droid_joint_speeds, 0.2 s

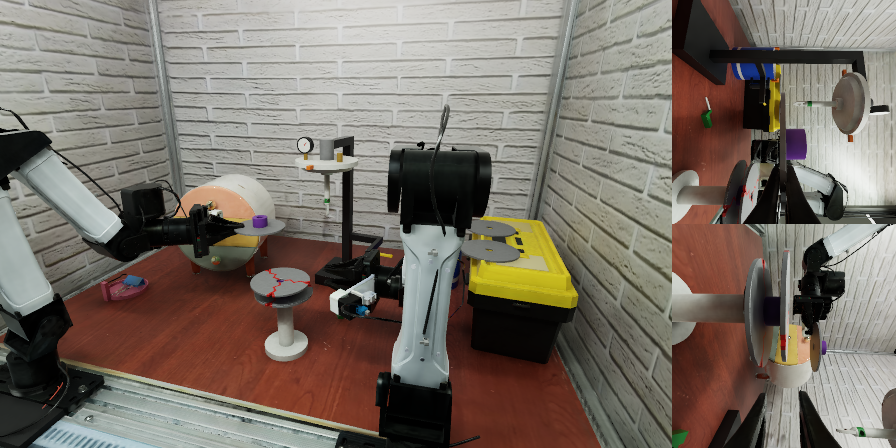R joints 2 87 21 44 -81 -113, 252 -132 144, 12 99 -6, 0 6 100, 24. L joints -14 82 24 58 49 -90, 307 92 202, 44 -90 -1, 1 0 100, 4. Camera -350 -300 462, 92 24 -32, 25 -97 0

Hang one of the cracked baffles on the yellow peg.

[0.00, 0.00, 0.00, 0.05, 0.01, 0.04, 0.74, 0.00, 0.00, 0.00, 0.00, 0.00, 0.00, 1.00]
